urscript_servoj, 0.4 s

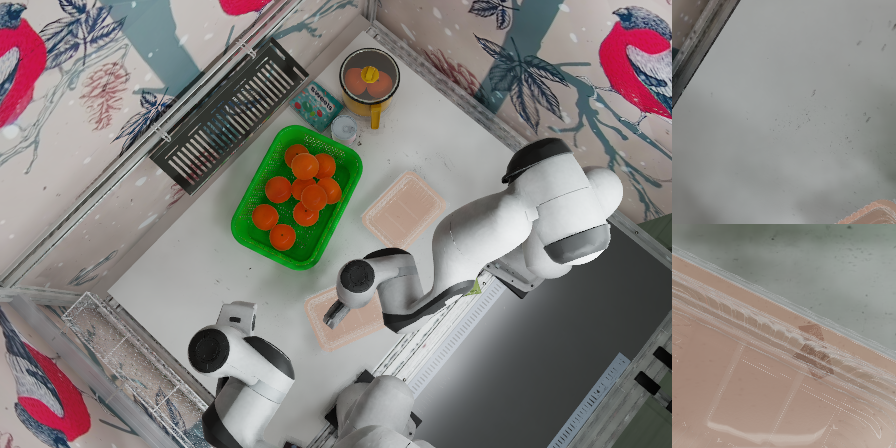R joints 38 6 23 -146 7 152 99, 216 104 154, -7 7 -99, 2 -100 -7, 78. L joints 12 -42 -3 -151 0 105 21, 310 357 379, -7 2 -100, 55 -84 -6, 64. Camera 211 190 1523, 12 -14 -98, -74 -67 1
servoj([0.6612, 0.0975, 0.4056, -2.5415, 0.1256, 2.6531, 1.7193]) # right
rq_move(0) # right
servoj([0.2058, -0.7363, -0.0511, -2.6278, 0.0003, 1.8298, 0.3732]) # left
rq_move(44) # left

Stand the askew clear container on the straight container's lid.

servoj([0.6497, -0.0732, 0.4229, -2.7260, 0.4227, 2.6859, 0.8883]) # right
servoj([0.1714, -0.5627, -0.1863, -2.7821, -0.1278, 2.0535, 0.0188]) # left
rq_move(45) # left
